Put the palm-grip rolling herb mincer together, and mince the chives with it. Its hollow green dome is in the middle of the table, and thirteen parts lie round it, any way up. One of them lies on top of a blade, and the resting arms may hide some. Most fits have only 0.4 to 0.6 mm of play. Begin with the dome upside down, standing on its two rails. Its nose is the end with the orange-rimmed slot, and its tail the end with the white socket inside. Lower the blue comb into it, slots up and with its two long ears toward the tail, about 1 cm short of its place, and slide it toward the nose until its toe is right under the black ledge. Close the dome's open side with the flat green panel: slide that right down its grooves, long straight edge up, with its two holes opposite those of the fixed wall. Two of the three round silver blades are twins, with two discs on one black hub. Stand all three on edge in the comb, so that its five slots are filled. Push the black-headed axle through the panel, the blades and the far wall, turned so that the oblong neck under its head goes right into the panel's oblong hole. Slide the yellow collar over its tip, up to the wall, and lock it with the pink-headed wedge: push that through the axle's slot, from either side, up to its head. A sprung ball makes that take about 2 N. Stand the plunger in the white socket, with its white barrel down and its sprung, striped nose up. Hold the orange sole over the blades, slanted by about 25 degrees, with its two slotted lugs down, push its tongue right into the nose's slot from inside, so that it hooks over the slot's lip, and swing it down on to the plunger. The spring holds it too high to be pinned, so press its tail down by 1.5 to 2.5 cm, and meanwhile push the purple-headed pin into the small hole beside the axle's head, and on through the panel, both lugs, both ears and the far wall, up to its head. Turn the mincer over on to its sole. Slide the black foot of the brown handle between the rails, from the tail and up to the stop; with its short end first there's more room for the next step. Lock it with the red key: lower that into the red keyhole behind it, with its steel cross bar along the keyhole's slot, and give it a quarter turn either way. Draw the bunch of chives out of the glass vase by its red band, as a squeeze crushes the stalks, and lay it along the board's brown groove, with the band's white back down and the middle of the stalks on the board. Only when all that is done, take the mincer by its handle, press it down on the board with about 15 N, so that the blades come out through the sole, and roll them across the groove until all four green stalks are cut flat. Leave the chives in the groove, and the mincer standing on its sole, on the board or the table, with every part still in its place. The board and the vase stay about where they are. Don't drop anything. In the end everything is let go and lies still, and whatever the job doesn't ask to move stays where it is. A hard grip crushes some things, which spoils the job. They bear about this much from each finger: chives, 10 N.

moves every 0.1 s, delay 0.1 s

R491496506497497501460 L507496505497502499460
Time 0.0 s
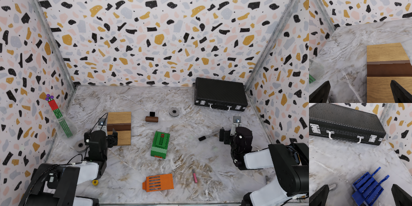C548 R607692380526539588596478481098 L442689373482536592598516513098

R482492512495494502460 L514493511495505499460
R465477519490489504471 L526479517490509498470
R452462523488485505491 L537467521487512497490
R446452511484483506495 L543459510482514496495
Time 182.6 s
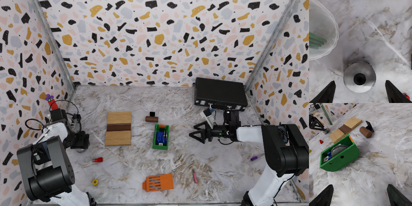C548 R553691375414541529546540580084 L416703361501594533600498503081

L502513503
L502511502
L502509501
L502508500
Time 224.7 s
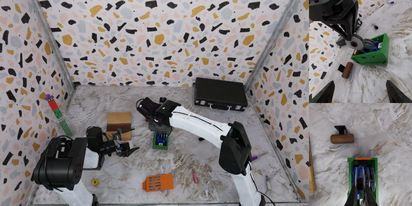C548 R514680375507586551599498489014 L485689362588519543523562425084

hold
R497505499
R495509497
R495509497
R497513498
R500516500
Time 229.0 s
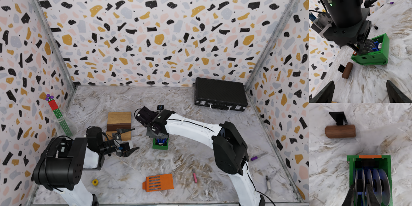C548 R512692374507586551599499489019 L485689362588519543523562425084

hold
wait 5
R499490495 L500500500500500500460
R498481489 L500500500500500500460
R498468482 L500500500500500500474
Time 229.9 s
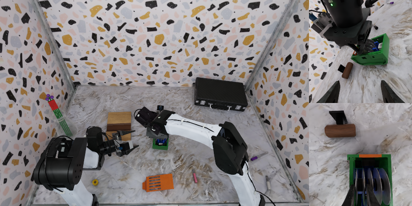C548 R512693373507586551599498489019 L485689362588519543523562425055

R497455479 L500500500499500500494
R516445493501501502500 L501487502
R537441507500502503500 L502474504
R561447520499502503500 L507453510496500500500
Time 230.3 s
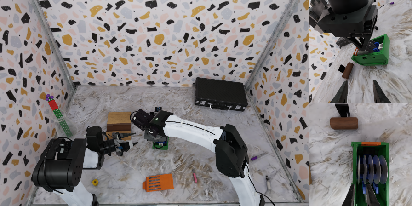C548 R511687368508586550599497490019 L485686362588518543523562425040

R575459527497502502500 L513443513490500500500
R580473521495500501500 L528455522478498501500
R573480515495497501500 L541476527468497502500
R569481508496494503500 L552504531459494504500
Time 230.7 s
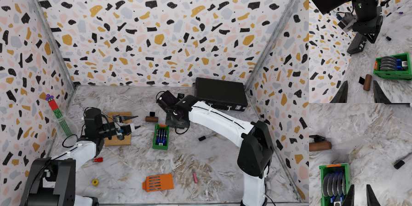C548 R540676377513588546598495481019 L493659371590517540521563426040

R567479506498493504500 L554520533457491506500
R568478501500493505500 L558528529458489509500
R567479498502493505500 L561526525462487510500
R566482491503492505500 L564524516466487512500
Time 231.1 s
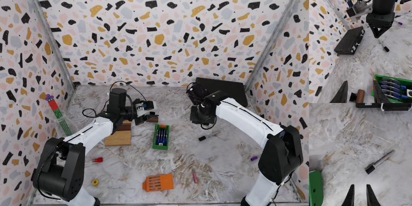C548 R563673378513590542598495480019 L511659380588532534521539410040

R564484487504492505500 L566525511468486513500
R562487482506491504500 L566528502471485514500
R560489478507491503500 L566531496473484516500
R555492474509490502500 L565535486475484517500
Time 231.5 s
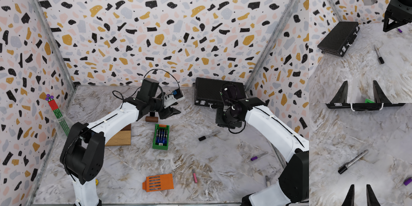C548 R589671372512590542598497478019 L536659382582548529524518404040

R551493472510490501500 L564535480478484518500
R536494477510490500500 L556548475481484517500
R524493484509489500500 L549560474484484517500
R507492497508489500500 L528582483488486515500
